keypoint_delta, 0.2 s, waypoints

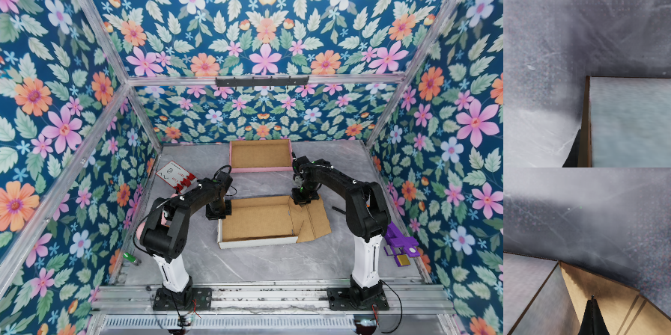R 197 874 460, -13 99 -10, 97 15 17, 0. L -146 885 408, 0 100 1, 100 0 9, 10. Camera 910, -1 79 61, 100 2 0

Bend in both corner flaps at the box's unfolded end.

R492472467492500522492500522 L501512499488500501508500503
